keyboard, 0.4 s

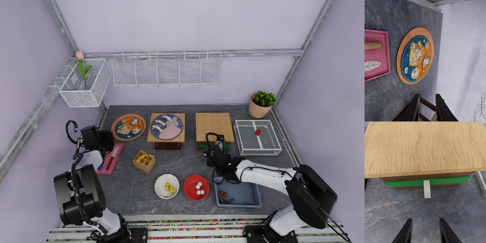R 155 788 448, 2 67 74, 100 4 -7, 36. L -372 746 539, -1 55 84, -2 -84 55, 22. Camera 887, -1 77 64, 100 1 0

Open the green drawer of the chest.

R> d2 f28 w17
